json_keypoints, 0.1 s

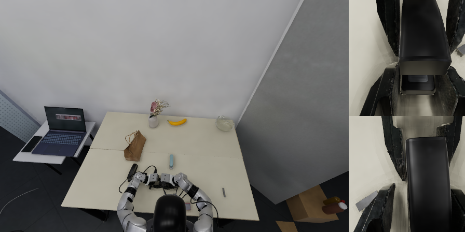R 275 50 20, 1 61 -79, 100 -3 -2, 41. L 281 73 10, -1 -86 -51, -100 1 1, 31. Camera -59 -4 1057, 68 2 -74, 5 -100 2
{"right": {"points": [274.2, -23.3, 115.3, 244.8, 51.1, 20.8, 305.6, 48.9, 19.8]}, "left": {"points": [282.3, 176.0, 71.6, 255.4, 73.1, 10.4, 306.8, 72.8, 9.9]}}

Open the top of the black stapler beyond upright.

{"right": {"points": [274.9, -22.6, 116.2, 251.9, 51.6, 21.5, 301.2, 49.9, 21.0]}, "left": {"points": [281.8, 175.9, 72.3, 270.7, 72.9, 10.9, 290.7, 72.8, 10.7]}}
